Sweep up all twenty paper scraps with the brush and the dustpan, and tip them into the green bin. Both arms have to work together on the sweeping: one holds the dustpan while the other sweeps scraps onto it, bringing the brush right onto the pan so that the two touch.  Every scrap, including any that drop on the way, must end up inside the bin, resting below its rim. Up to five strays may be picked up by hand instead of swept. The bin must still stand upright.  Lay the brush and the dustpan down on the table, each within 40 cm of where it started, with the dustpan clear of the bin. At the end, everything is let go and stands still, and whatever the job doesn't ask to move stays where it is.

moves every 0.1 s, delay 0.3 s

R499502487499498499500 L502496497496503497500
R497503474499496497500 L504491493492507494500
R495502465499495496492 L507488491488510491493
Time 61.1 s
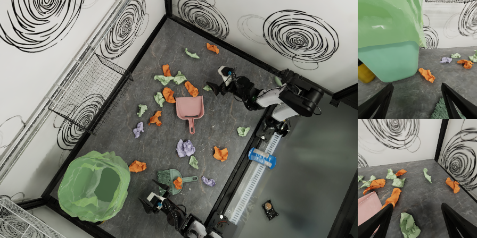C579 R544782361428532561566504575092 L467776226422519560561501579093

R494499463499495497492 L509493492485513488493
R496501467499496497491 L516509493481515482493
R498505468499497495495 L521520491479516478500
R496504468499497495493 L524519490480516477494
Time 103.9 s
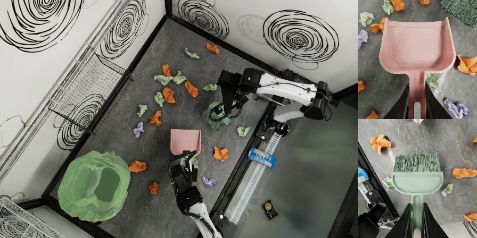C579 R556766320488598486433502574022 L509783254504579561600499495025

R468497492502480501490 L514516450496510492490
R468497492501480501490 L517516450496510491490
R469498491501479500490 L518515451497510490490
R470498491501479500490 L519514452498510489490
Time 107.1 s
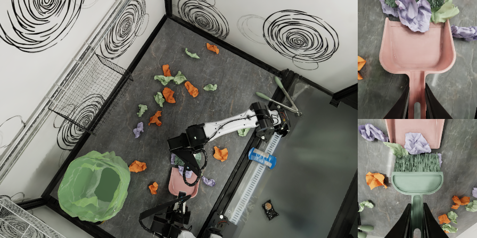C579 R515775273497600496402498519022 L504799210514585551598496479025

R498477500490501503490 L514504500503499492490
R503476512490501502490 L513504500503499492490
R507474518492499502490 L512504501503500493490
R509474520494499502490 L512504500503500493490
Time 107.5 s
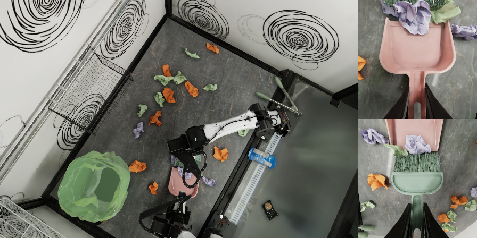C579 R514774272497600494402498520022 L504800210514585551598497479025

R510477518496498502490 L512504500503500493490
R510482514497498501490 L512504500503500493490
R509485512497498501490 L512504500503500493490
R509486510497498501490 L513504501503500493490
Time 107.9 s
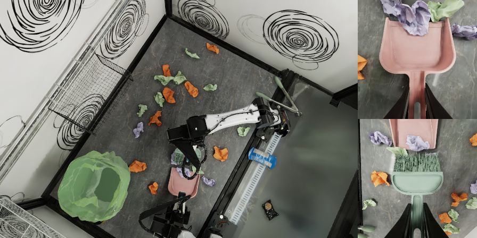C579 R515769278497599487402500522022 L504800210513585551598497479025

R508486509498498502490 L513504501503500493490
R507485509 L514505501503500493490
R506486508498499502490 L514505500503500492490
R504489504 L512503500502500494490
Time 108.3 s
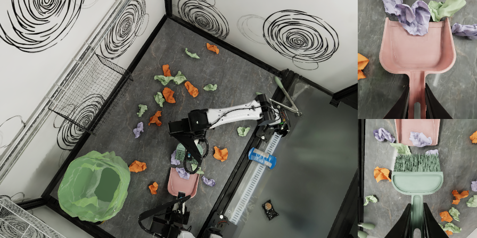C579 R516768281498599485402501520022 L503800210513585551598498479025

R501492502 L510502500502500495490
R501492500 L510502501502500495490
R501492500 L510502501502500495490
R501492500 L510502501502500495490
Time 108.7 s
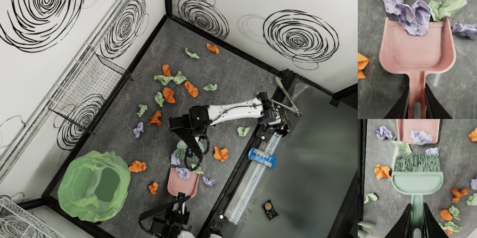C579 R516767284498599483402502520022 L503800210512585551598498479025

R501492500 L511502500502500495490
R501492500 L511502500502500495490
R501492500 L511502500502500495490
R501492500 L510502500502500495490
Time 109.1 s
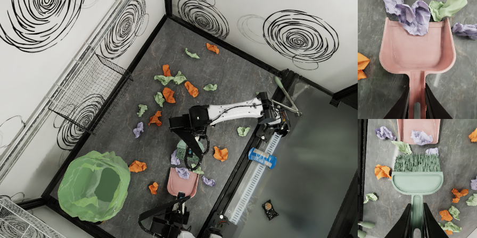C579 R516767284498599483402502519022 L503800210512585552598499479025

R500492500 L510502500501500495490
R500493500 L510501500501500495490
R500494500 L510501500502500495490
R499495500 L510501500502500495490
R499496500 L510501500502500495490
R499497500 L510502500501500495490
R499497500 L510501500501500495490
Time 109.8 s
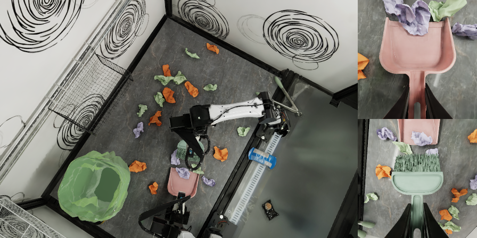C579 R517766284498598483402501519022 L503800210512585552598499479025

R499497500 L509501500501500495490
R499497500 L509501500501500495490
R499497500 L509501501501500496490
R499497500 L508501501502500496490
R499497500 L508501501502500496490
R499498500 L508501501501500496490
L508501501501500496490
L508501500501500496490
L508501500501500496490
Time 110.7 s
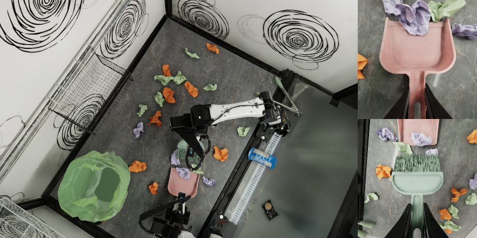C579 R517765284497598483402501519022 L503800210513585552598498479025

L508501500501500496490
L508501501501500496490
L508501501501500496490
R497503509 L505488501507500496490
R495507517498500500490 L502475502512500497490
R492513527497500500490 L501464502517500495490
R491519531496500498490 L501458505519501495490
R490520532495499498490 L495467504513502493490
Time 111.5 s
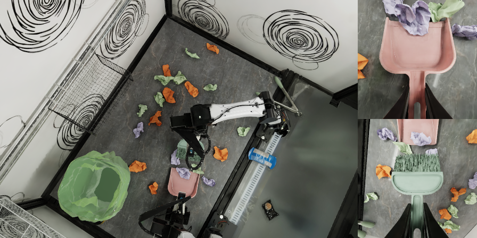C579 R517765284497598482402500519022 L503800210513584552598498479025

R489519531494497499490 L490477503507502493490
R489524528496497497490 L487494504500502494490
R490528525499497497490 L486508505496501496490
R493534511504497495490 L495523505492501497490
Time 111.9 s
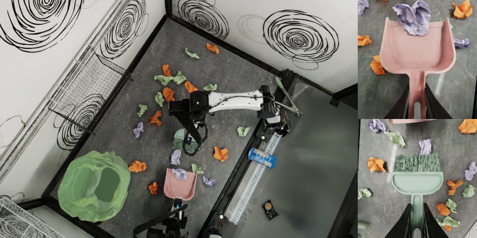C579 R514765296493597478403498522022 L499789209512576564598501482025

R497539501508498494490 L499533504488501498490
R499542489511498493490 L501535501487500499490
R499545484513499492490 L503536498488499499490
R494536478512501494490 L501525496491498499490
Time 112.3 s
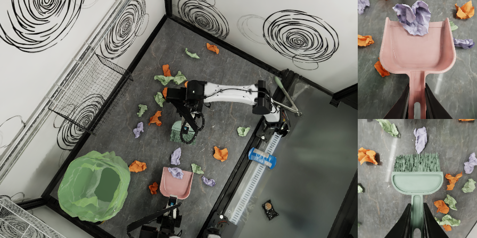C579 R511769304493597478403498522022 L495791210514578561598498480025

R491527475510503496490 L500516497494498499490
R492521471507504496490 L500509497496498499490
R492515469505504496490 L503507498496499498490
R492514467504504497490 L506507497497500497490
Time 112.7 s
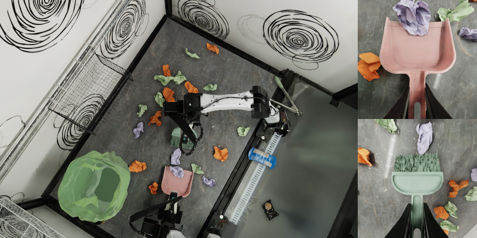C579 R510776297496599486402498517022 L495799211514583554598496479025

R494515466504504496490 L507507497497500496490
R496516467504504495490 L507507497497500496490
R496516467504504495490 L507507497497500496490
R497515470504504494490 L506507497497500497490
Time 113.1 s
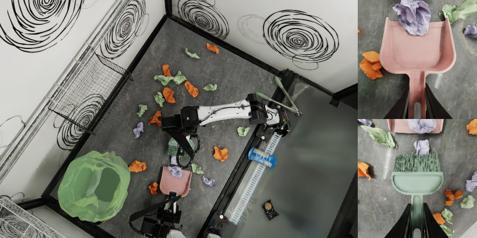C579 R506776286494599488402496517022 L494799211513583554598498480025

R498515471504504494490 L506507497497500497490
R498518472501504495490 L507507497497500496490
R499523472499504495490 L507507497497500496490
R501527475497503495490 L507507497497500496490
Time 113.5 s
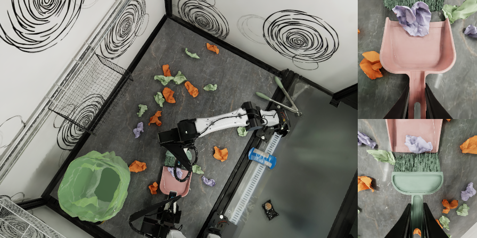C579 R503776273493599487402495517022 L494799211512583554598498480025

R498529475496503495490 L507507497497500496490
R499517490496502497490 L507506497498500496490
R501507504496501498490 L507506498498500496490
R505498517496501497490 L507505498499500496490
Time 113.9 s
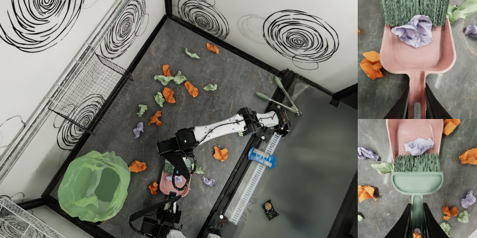C579 R503777265494599485402496519022 L494799211512583554598498480025

R509489525496501497490 L506504498500500497490
R509481530495500499490 L506504498
R512479531495499499490 L506503498
R514484528496498499490 L505503498
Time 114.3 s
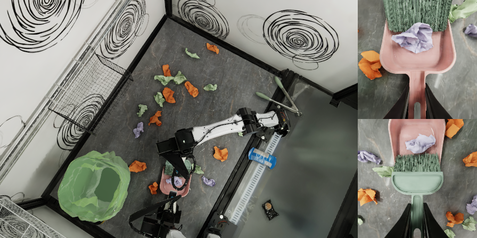C579 R503779266496598481402500520022 L494800211513584553598497480025

R513491524497498498490 L505503498
R513497518498498497490 L505503498
R511499514498498497490 L505503497
R510499512498498497490 L505503497
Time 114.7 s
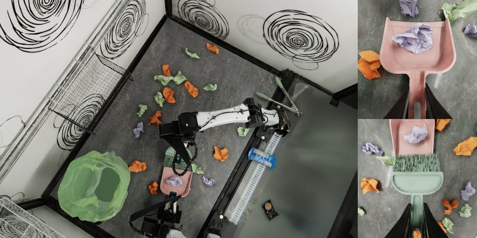C579 R504771277493597477402498522022 L495800211513584553598497480025

R509499510498498497490 L505503497
R509499509498498497490 L505503498500501497490
R509499508498498497490 L505503498500501497490
R509499507498499497490 L505503498500500497490
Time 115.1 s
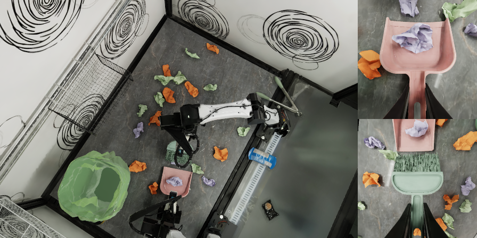C579 R506769282493597475402499521022 L494800211513584553598498480025

R509499505499499497490 L505503498
R506500502 L503501498500500498490
R505502500500499498490 L501499498499500500490
R503502499 L501499498
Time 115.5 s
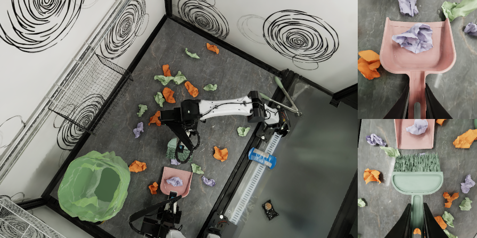C579 R506768286494596473402499520022 L495800211513584553598497480025

R503502499 L501499498
R503502499 L501499498
R503502499 L501499498
R503502499 L501499498
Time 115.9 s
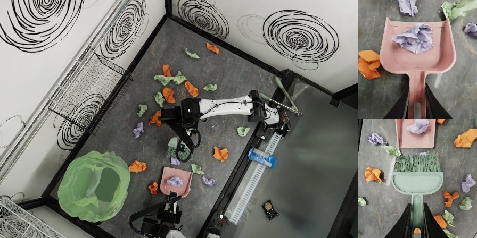C579 R507768286494596473402500520022 L495800210513584553598497480025

R503502499
R502502499
R502502499
R502502499
R502502499
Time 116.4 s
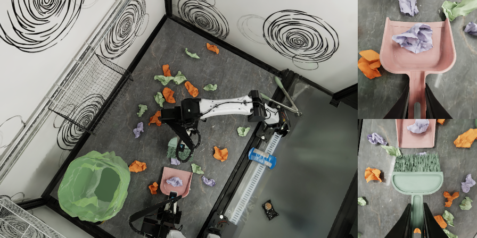C579 R507768286494596473402500520022 L494800210513584553598498480025

R502502500
R502502500
R502502500
R502502500
R504502514
R506503528499501499490
R509504540
R509503545
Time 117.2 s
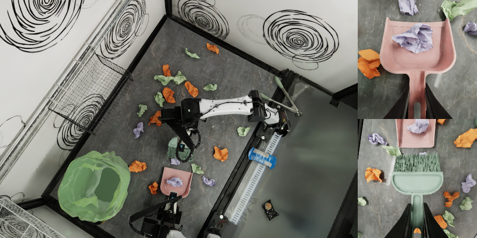C579 R507768286495596473402500519022 L495800210513584553598498480025

R508504542501499501490
R505506538503498501490
R502506524503497501490
R500513512506497500490
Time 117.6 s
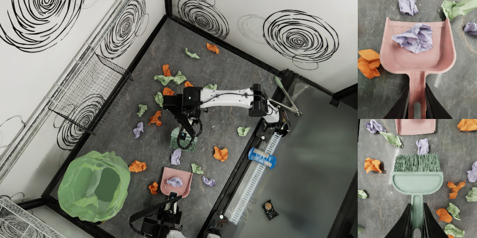C579 R510770299496596472403503523022 L495800210513584553598498480025

R500520505510498498490
R499525501513499497490
R497524499513500498490
R496523500512501498490
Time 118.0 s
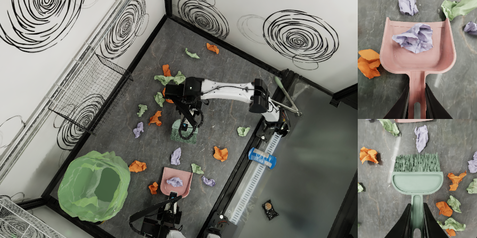C579 R511772307496596474403502523022 L495800210513584553598498480025

R497521502510502498490
R497519504509502498490
R497519503508502497490
R498517503507502497490
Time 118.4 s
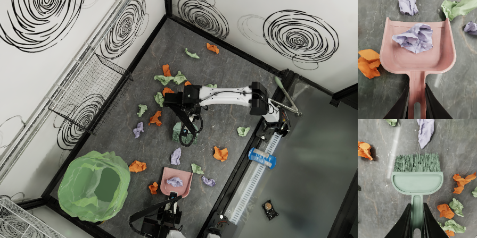C579 R511777305498598482402502520022 L495800210513584553598498480025

R497512502504501499490
R496508503502501500490
R497508503
R498507503
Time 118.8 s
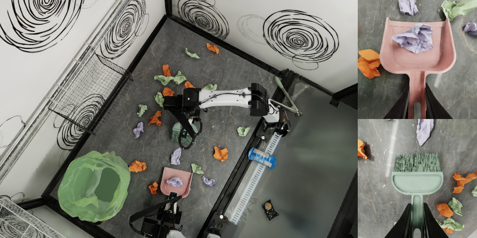C579 R511778305498599486402500520022 L495800210513584553598498480025

R499507503
R499507503
R499507503
R499507503
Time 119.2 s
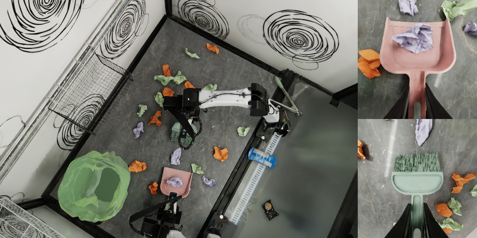C579 R510778305497599486402500520022 L495800210513584553598498480025

R499507503
R499507503
R499507503
R500507503
R500507502
R501507502
R501507501
R501507501
R501506501
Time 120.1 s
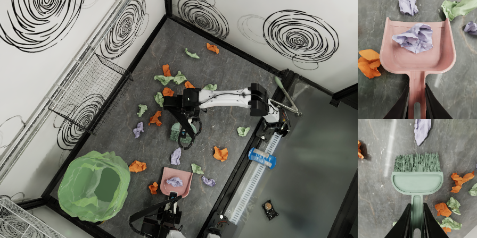C579 R510778305496599487402499520022 L494800210513584553598498480025

R501506501
R501506501
R501506501
R500508497500501497490 L499501501499500499490
R499509492500501497490 L497501501498499499490
R498509488 L497500502
R497505484 L500501502499499498490
R496504474501500499490 L502503501
R496505466 L503503501
R496504460 L503503501
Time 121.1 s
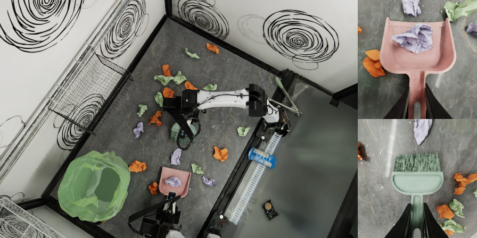C579 R510781304498599487402501522022 L493799210511584553598499480025

R497504457501501497490 L503503501
R497503458 L503503501
R496502459 L503503501
R498500461 L503503501
